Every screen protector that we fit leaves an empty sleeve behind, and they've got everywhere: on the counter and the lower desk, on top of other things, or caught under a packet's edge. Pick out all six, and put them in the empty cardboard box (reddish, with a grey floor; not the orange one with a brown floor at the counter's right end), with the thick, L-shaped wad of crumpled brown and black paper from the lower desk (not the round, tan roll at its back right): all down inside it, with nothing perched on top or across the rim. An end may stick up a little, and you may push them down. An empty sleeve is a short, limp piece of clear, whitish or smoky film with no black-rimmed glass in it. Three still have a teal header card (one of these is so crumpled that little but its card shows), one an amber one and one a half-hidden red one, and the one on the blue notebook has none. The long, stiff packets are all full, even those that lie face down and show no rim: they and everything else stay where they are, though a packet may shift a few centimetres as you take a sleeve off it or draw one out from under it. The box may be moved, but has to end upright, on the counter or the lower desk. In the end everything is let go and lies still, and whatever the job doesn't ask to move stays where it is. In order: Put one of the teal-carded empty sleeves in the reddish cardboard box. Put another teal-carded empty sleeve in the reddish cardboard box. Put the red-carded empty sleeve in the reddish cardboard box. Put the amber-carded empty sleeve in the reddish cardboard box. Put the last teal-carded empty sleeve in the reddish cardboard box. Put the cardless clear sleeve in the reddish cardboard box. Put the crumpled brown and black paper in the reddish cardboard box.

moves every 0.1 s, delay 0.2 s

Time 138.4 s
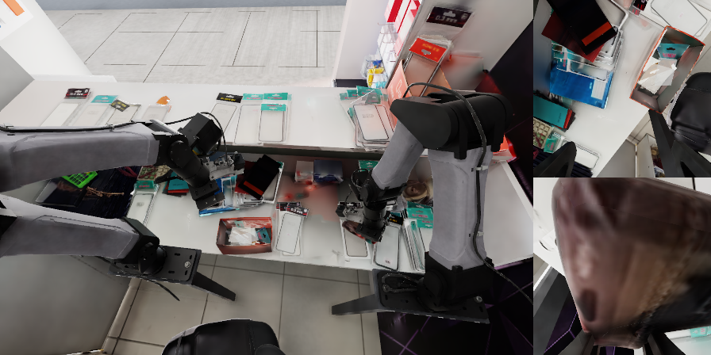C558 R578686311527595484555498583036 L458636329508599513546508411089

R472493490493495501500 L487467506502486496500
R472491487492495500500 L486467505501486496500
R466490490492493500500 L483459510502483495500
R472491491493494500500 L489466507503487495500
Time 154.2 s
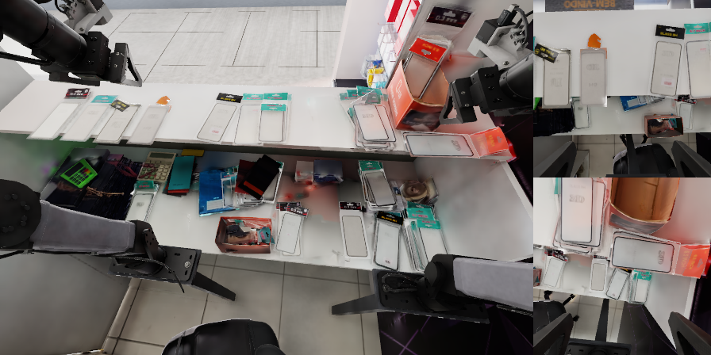C558 R595574331506592539600493500090 L426567353507589545599499487089

R514475506510506504500
R504483505508502503500
R496488504506498502500
R495487504506498502500
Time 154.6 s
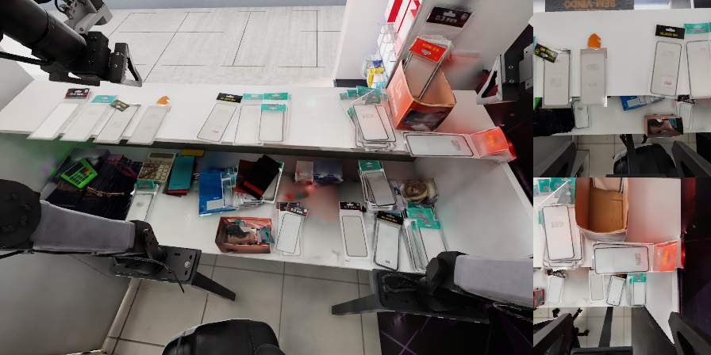C558 R603569331509590543599496487090 L426567353507589545599499487089

R495487505507498501500
R495486505507498501500
R497488504507498500500
R498489503506499500500
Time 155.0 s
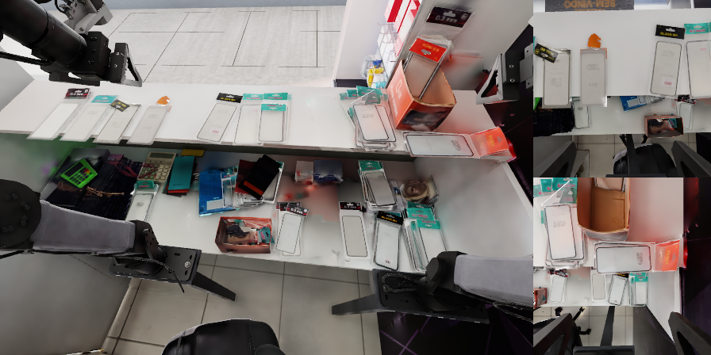C558 R602569331507590543599498488090 L426567353507589545599499487089

R499492502505499499500
R500492502504500499500
R501493502504500499500
R502496503503500499500
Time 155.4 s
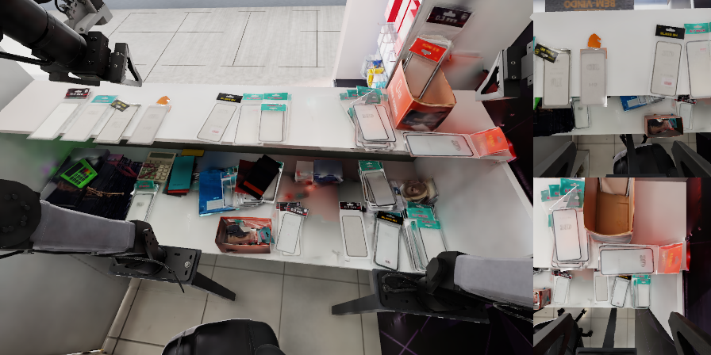C558 R601567331505589545599500489090 L426567353507589545599499487089

R502499503
R502500502
R501501501
R501502500
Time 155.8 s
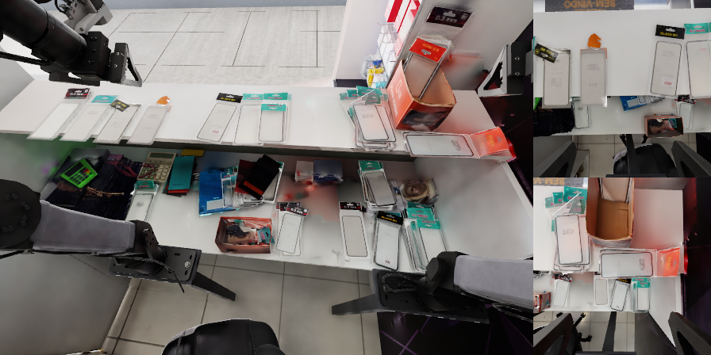C558 R601565332506587548599499489090 L426567353507589545599499487089

R501502500
R501502500
R501502500
R501502500
